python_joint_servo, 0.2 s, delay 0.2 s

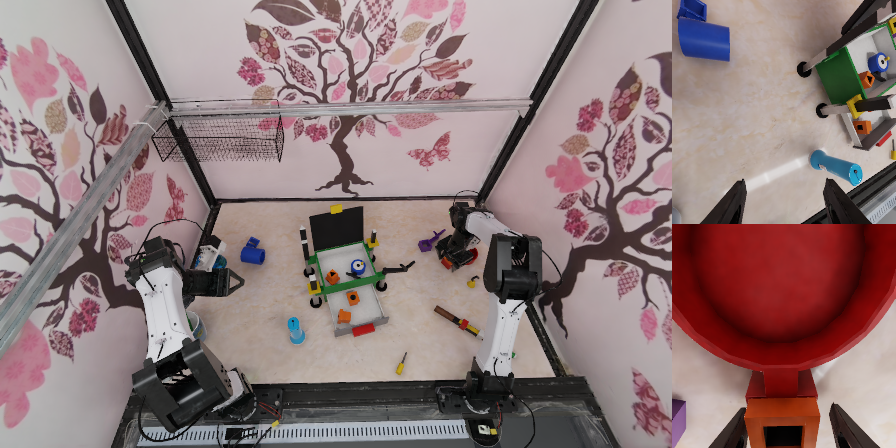R joints -5 125 94 -60 0 55, 406 -343 26, -1 0 -100, -87 -49 1, 60. L joints 30 76 70 -77 38 37, 252 335 205, 40 -46 -79, -24 -89 40, 54. Camera -125 60 888, 64 -1 -77, -3 -100 -1
right.servo_j([-0.081, 2.186, 1.646, -1.050, 0.000, 0.961])
right.gripper.move(0.060)
left.servo_j([0.531, 1.323, 1.227, -1.340, 0.656, 0.647])
left.gripper.move(0.054)

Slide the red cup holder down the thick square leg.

right.servo_j([-0.082, 2.169, 1.653, -1.052, 0.001, 0.959])
right.gripper.move(0.062)
